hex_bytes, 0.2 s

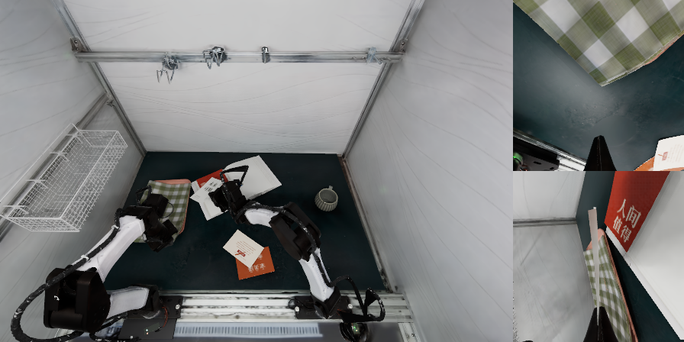R -199 800 518, -74 40 55, 32 92 -24, 0. L -333 823 311, 9 100 3, 70 -8 71, 0. Camera 915, 0 78 63, 100 0 0

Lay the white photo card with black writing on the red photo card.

93B750A1381BA1C8DAFFF8098107F37F480D806FFF
